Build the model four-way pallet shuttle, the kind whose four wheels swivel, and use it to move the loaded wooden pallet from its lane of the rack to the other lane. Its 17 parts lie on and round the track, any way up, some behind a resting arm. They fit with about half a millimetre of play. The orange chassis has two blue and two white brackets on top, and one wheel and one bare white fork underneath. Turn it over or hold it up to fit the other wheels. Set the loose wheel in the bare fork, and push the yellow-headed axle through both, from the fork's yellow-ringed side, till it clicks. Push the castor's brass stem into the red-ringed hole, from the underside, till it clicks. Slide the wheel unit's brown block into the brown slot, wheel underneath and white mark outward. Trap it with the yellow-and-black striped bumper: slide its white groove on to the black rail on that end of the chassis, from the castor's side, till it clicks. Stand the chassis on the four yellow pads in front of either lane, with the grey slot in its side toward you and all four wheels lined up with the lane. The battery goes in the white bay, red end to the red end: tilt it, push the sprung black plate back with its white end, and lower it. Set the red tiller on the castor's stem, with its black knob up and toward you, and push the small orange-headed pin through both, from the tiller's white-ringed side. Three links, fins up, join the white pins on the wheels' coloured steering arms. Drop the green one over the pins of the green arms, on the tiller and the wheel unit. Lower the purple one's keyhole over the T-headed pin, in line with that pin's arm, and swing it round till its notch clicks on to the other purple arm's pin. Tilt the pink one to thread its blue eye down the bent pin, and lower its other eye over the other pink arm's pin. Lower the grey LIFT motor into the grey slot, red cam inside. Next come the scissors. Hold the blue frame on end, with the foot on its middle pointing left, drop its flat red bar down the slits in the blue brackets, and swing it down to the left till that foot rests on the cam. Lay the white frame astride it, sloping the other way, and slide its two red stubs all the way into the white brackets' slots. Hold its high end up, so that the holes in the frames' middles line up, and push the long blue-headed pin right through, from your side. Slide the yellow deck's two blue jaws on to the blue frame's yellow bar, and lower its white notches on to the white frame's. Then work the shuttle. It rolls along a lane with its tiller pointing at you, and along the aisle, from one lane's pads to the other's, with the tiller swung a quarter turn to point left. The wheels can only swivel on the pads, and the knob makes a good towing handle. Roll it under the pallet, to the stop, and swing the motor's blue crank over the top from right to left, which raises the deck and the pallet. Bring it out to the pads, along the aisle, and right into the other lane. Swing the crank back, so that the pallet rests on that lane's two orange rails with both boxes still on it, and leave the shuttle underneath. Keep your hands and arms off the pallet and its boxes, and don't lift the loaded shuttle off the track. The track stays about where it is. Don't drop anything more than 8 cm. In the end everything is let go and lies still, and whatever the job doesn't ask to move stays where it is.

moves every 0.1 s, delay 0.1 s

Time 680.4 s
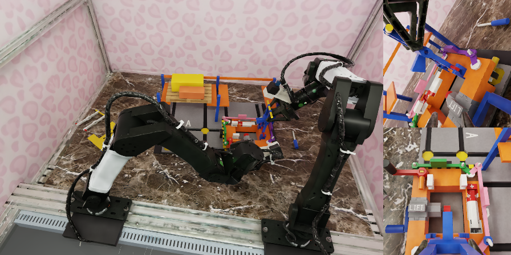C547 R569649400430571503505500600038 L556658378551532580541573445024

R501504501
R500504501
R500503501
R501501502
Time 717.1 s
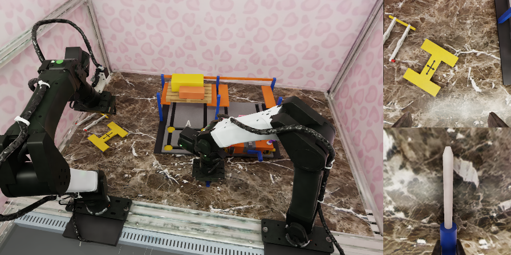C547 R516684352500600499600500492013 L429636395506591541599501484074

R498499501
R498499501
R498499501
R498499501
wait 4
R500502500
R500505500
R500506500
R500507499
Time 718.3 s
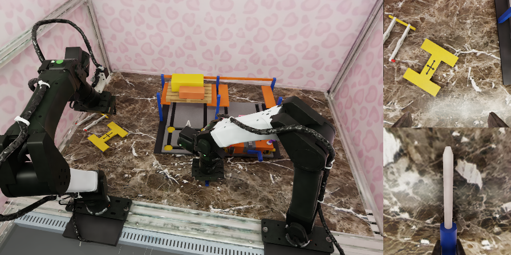C547 R515684353499600500600501492013 L429636395506591541599501484074

R501507498
R502505498
R503504498
R504504497
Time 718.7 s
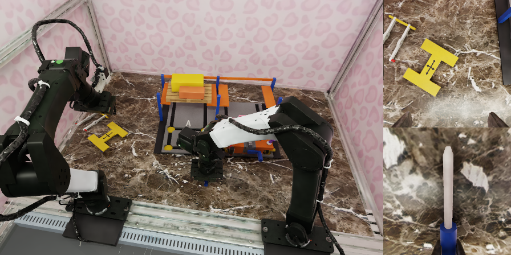C547 R514684353499600500600501493013 L429636395506591541599501484074

R504504497
R504504497
R504504497
R504503497
R503502498
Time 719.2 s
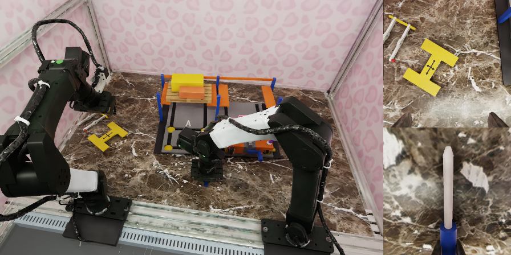C547 R515685353499600500600501493013 L429636395506591541599501484074

R502501499
R502501499
R502501499
R502501499
R502501499
R502501499500500500523
R502501499500500500523
R501500499500500500519
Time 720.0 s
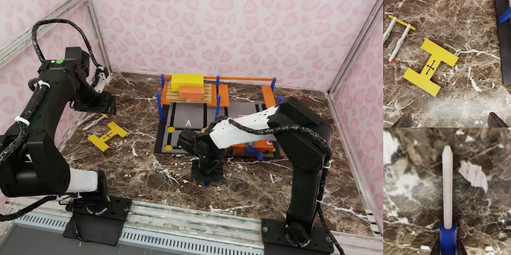C547 R515685352500600500600500493024 L429636395506591541599501484074

R497500500
R497500500
R497500500
R496500500
R496500500
R496490501
R495480501
R495468501
R494456501
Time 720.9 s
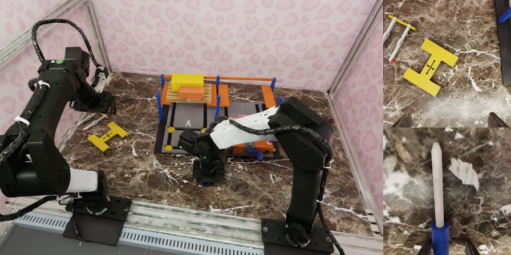C547 R517685352502600499600498493033 L429636395506591541599501484074

R492459503501500504500
R493469501501500504500
R496482499
R496487499
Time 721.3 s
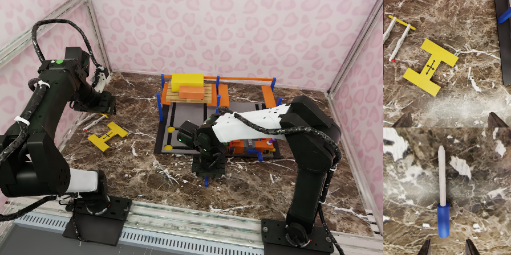C547 R516677352501600500600499492033 L429636395506591541599501484074

R494487500
R493487501500500503500
R493488502501500503500
R494490502501500503500
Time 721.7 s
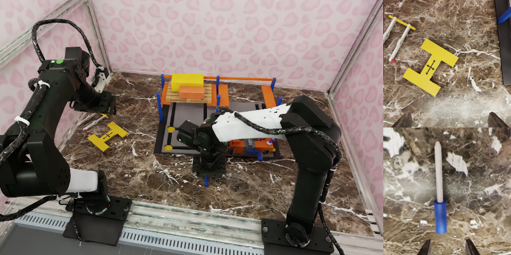C547 R516676352502600499600498493033 L429636395506591541599501484074

R497494500
R499498500
hold
hold
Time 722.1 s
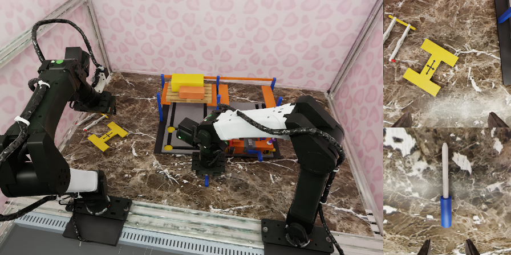C547 R515674352500600500600500493033 L429636395506591541599501484074

hold
L493501510497502502500
L486503520494504505500
L479505531492507508500
L474506538491509509500
L475505534493510509500
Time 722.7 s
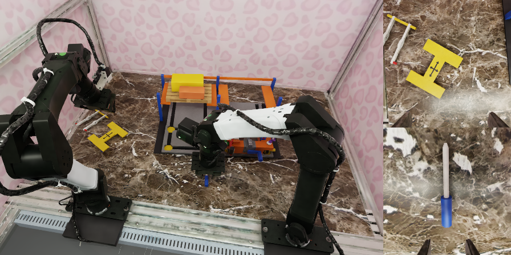C547 R515674352500600500600500493033 L426639401505594533598502480074

L473505533494511509500
L472509531493512509500
L471512531491512508500
L471517529490512507500
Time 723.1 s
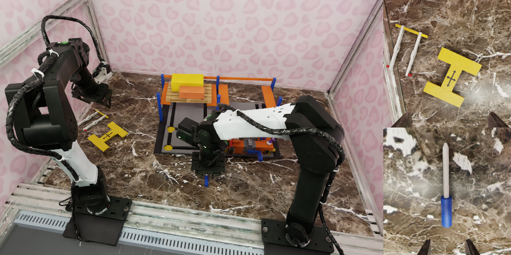C547 R515674352500600500600500493033 L418643411501597525595506471074

L470520526490512506500
L471521523490512506500
L470523521490512505500
L470525520490512505500
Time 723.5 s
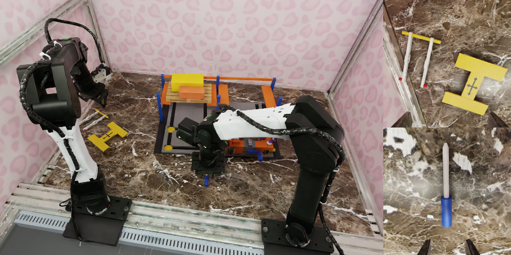C547 R515674352500600500600500493033 L410651420499599514591507460074

L470526517490511504500
L472528514490511503500
L474526511491510502500
L478523508492509502500
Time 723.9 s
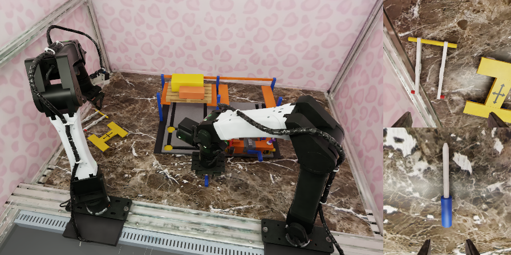C547 R515674352500600500600500493033 L402660427497600506587505451074

L483515504494507502500
L486513502494506501500
L487511502495505501500
L486512502495504501500
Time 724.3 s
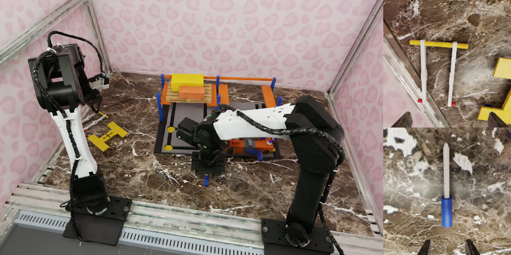C547 R515674352499600500600501493033 L398665429496600501583504445074

L487512500494503500500
L490509499495503500500
L491508499496502500500
L491508498496502500500
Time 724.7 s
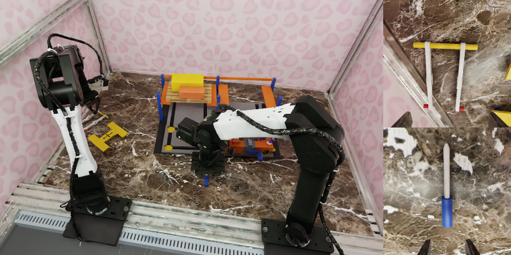C547 R515674352499600500600501493033 L396668430496600499582503443074

L490510498495502500500
L490510499495502500500
L492508497496502500500
L494505497496501500500
